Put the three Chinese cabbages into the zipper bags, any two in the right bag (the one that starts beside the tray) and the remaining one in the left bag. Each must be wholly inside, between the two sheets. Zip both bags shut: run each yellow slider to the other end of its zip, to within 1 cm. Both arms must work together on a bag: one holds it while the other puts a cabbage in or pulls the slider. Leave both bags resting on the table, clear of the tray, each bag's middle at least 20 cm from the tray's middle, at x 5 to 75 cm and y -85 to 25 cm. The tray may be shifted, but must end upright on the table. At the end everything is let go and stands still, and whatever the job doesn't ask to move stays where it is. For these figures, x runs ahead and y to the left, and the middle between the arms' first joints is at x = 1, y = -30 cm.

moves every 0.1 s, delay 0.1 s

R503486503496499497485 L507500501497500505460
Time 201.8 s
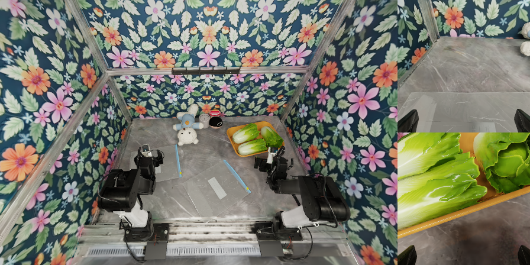C550 R594705372505551586599507490095 L425695378473527592596508525090

R506472506492498493485 L514500502494500509460
R508458510491497491492 L518498503492500512468
R513457518489496489500 L518493505491499516488
R515473518483496488500 L516491505490497518494
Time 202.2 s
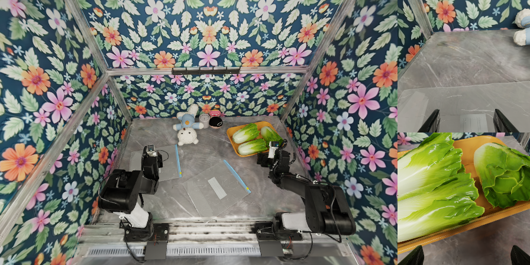C550 R595692377506552585600501492084 L432696378475532591596518521049

R513491513482496489500 L511494504491496517500
R513502517482496490500 L511497502490495518500
R514508523483496490500 L511498501488495520500
R514505523487497491500 L508497502490495517500
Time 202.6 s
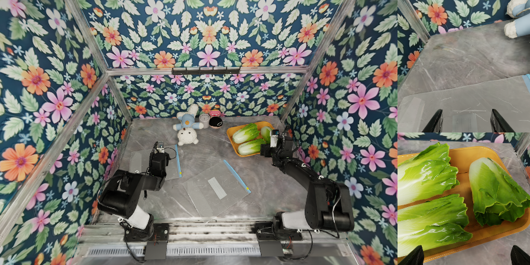C550 R599689385508564576600491497084 L440695380470536588592535517049

R514501528491497491500 L509497502490496517500
R515500531492497491500 L508499500490496517500
R516500538492498492500 L510500501489496517500
R517501540492498492500 L513500501489496518500
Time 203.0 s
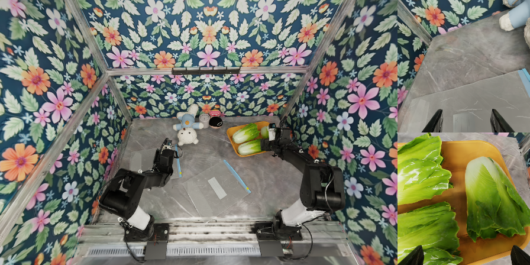C550 R602691396511570570599483502084 L445694381465538585586548514049

R518501539492498491500 L512501501488496518500
R518502537492498491500 L510501500488496518500
R513502523493498493500 L513501501487496521500
R509501509495499496500 L517501501486496523500
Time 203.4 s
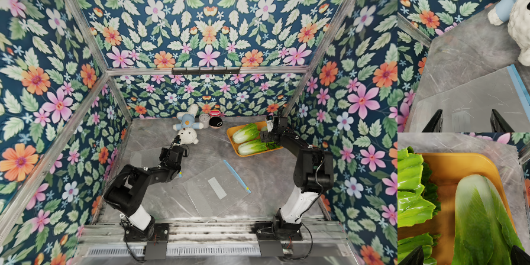C550 R606692409514574565597476506084 L454694382459542581577564507049

R506500499497500497500 L521500501484496525500
R505497500 L520500499483496526500
R505495502 L517499498483496527500
R505495503 L515501496483495528500
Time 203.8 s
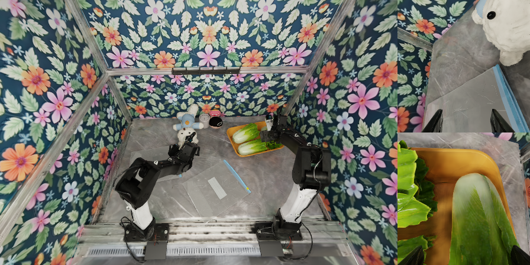C550 R607693408515576563597475507084 L464693385452543576564577496049

R504495503 L514502495483495528500
R503496503 L514501495484495528500
R501499502 L510501494484496528500
L506501493484496529500
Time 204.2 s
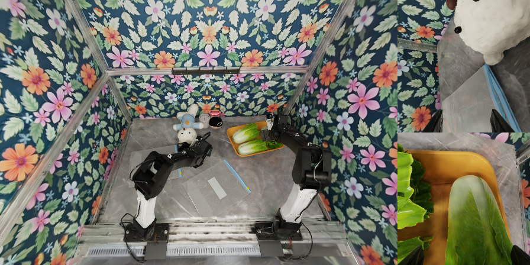C550 R608692408516575564596474506084 L473694386442543570545588483049

L502507493487497524500
L500511493491497519500
L496509493495497514500
L494508495498498510500
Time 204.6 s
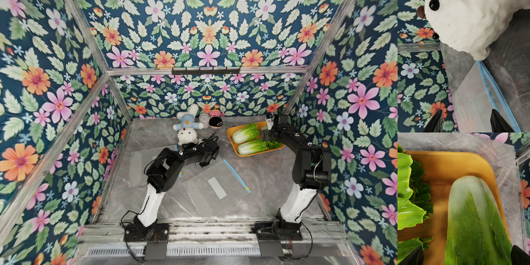C550 R608692409516575564596474506084 L476699385435541563530591472049

L493505497501498507500
L493505498502498505500
L492508498502498505500
L492511498501499505500
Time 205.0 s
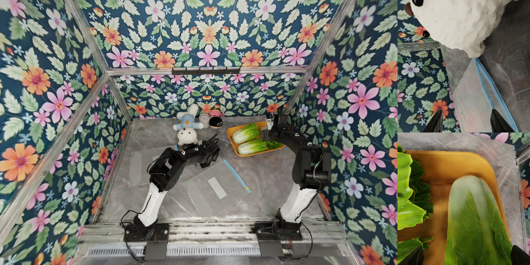C550 R608692409516575564596474506084 L475701385434541563530591472049

L492511498501499505500
L493510499502499505500
L494508499501499505500
L494506499501499506500
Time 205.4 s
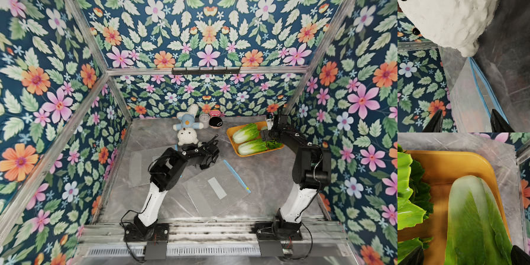C550 R608692409516575564596474506084 L475703384434541563530591473049

L494503499501499506500
L494502499501499506500
L494501499501499506500
L494501498500499506500
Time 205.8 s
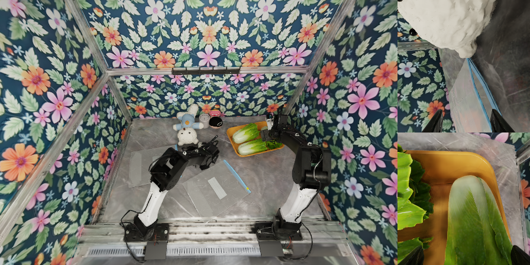C550 R608692409516575564596474506084 L475704384434540564530592473049

L494502498500499505500
L495501498500499504500
L497499499
L498499500
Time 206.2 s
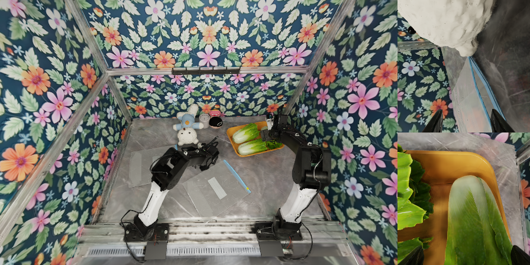C550 R608692409516575564596474506084 L474704384432537564526593474049

hold
hold
hold
R504506504499497498500 L495506501
R508513507499496496500 L490512502500499499500
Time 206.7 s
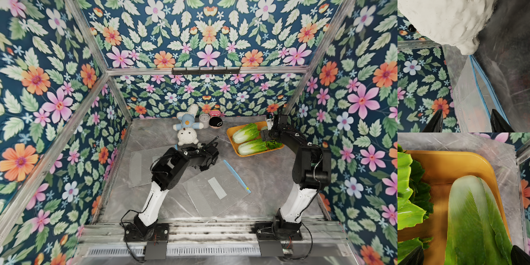C550 R608693409516576563596473507084 L473705384431536563525593474049

R512518510498494494500 L485516502499498499500
R514519512499493493500 L484517504500498499500
R513515512500494494500 L486513506
R511511512502494495500 L488509507500500499500
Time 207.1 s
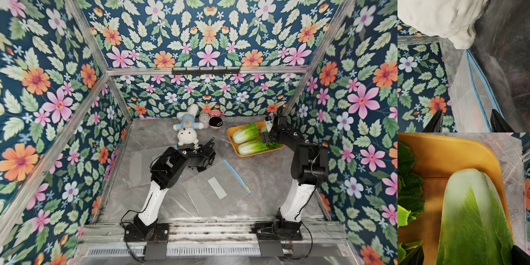C550 R611700411517577561594469512084 L467709384429536561526593475049

R508508509503496497500 L489504509
R507508508503497498500 L490501511500500499500
R506509506503498499500 L490499510502498497500
R506513504 L491497508505497494500
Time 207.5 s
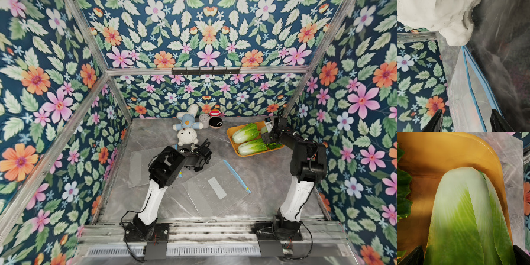C550 R614703413518576562593466514084 L463711386428536559526593475049

R505515502 L493498505508495490500
R504516499 L494498502511493488500
R503515497 L497498501512493487500
R501513496 L496498499514492485500
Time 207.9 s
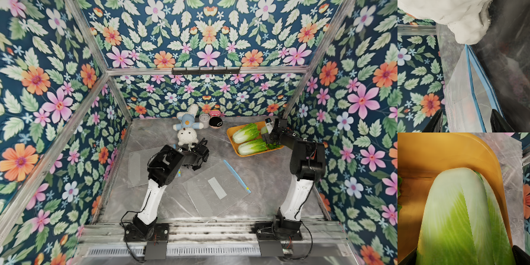C550 R615705414519575563593465514084 L460711386427536558533593484049

R500510497 L495498499515490483500
R500508497 L493498498517488481500
R499508496 L492498497517487480500
R499508495 L496498498513491483500
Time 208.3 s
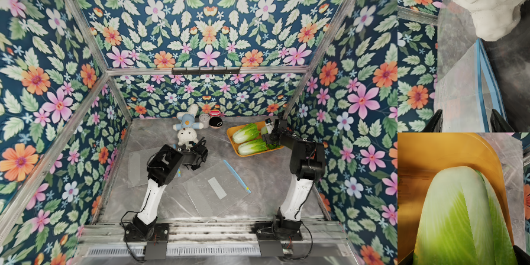C550 R616706415518575564593465514084 L457711386425537555547588505049

R500508495 L500497500508495488500
R500507496 L503496501505498491500
R500504498 L503496501502499493500
L503496501501500494500
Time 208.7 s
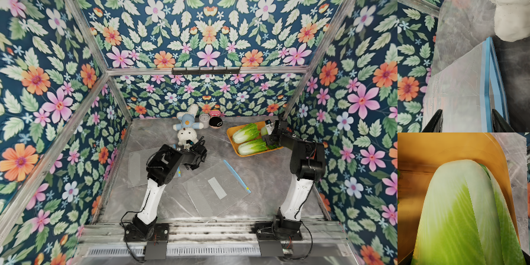C550 R616708414518575563593466515084 L457712385425537554550586511049

L503495501501500495500
L503494502501500495500
L502494502501500496500
L501495502
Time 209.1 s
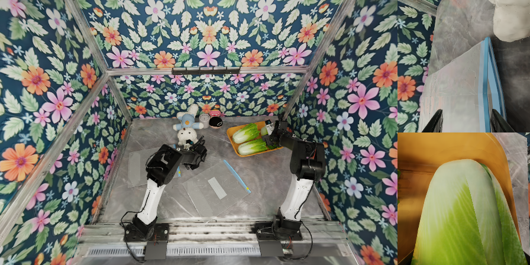C550 R616708414517575564593466515084 L457711385426540554554584511049

L501497501
hold
hold
hold
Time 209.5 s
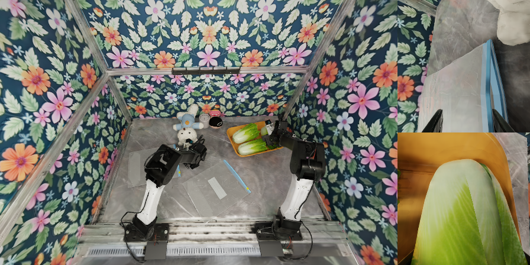C550 R616708414517575564593466515084 L457711386427541554555583511049

hold
R500500500500500500495 L501501501501500501495
R500500500500500500495 L502502501501501501495
R500500500500500500490 L503503501501500501490
R500501499500500500490 L503505501500500501490
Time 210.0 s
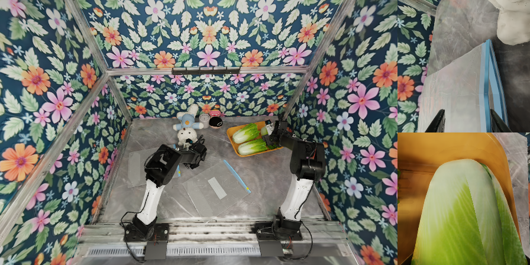C550 R616708414517575564593466515076 L457711386427541554555583511041

R500500500500500500490 L503505501500500501490
R500500500500500500490 L503505500500501501490
R500500499499500500490 L502507499499501502490
R500500499499500500490 L501507499499501502490
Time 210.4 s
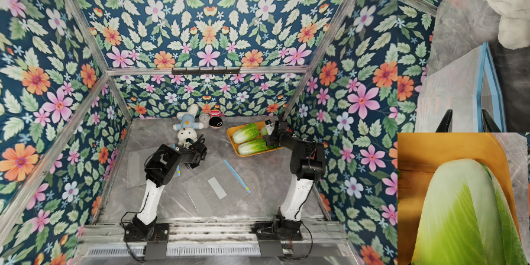C550 R616708414517575564593466515069 L458710386427541554555582512026

R496485493499500500490 L501497494499504499490
R492470487499500500495 L501488490498508496490
R489455481499500500495 L500477485498511493491
R488442477500500500495 L503467489500513490493
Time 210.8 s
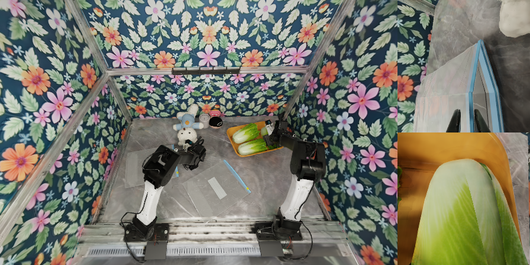C550 R615706410517578561593467516068 L456708382430544556558581508011

R484435480503500500505 L505468489501514488495
R480436481504501500500 L505475487500515489495
R472449478501498502500 L504483483498514491500
R467460476498495505500 L503487481498513492500
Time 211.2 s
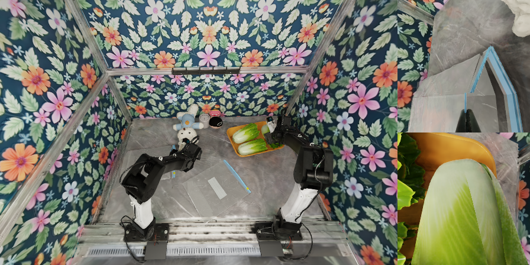C550 R608691404514578561593468519069 L456696376444551566569573502001

R466467476497493506500 L503489482498511493500
R463471475497492508500 L503491481498511493500
R459472475497491509500 L504491481498510494500
R455472475498490509500 L503492478498511494500
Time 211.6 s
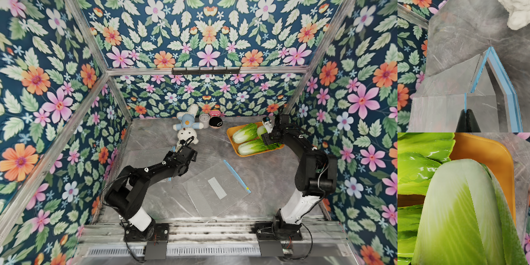C550 R598687397505583556592475529069 L455691370454555570574567496001

R465475481499492508500 L503496484498508496500
R465477480499493508500 L502497483497509496500
R464478478498492508500 L503497481497509496500
R458476475497491509500 L501496476497510495500
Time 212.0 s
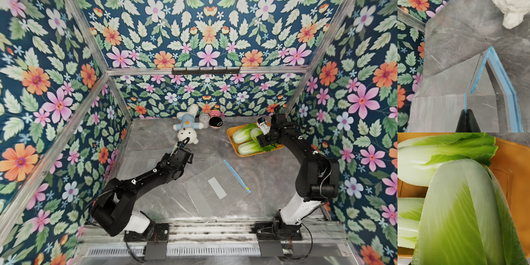C550 R590685392496585552591482537069 L454689365461557572577563492001

R465476480499492508500 L502496482497508497500
R466476479498493508500 L502497482497509497500
R464476478498493509500 L503499480496510497500
R458474475497491510500 L501498475496511496500
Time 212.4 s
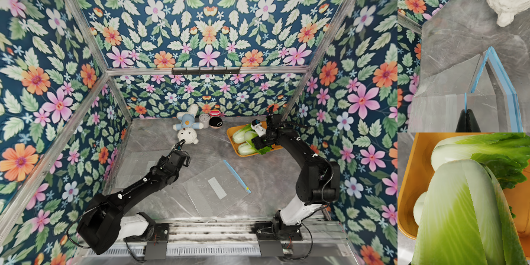C550 R579685386487588545589490545069 L454685359468559574580558488001

R465472481500493509500 L502498481497509497500
R465472481500493509500 L504503489497506499500
R464471481500492509500 L505509495496505502500
R457470477499490511500 L505511498496504502500
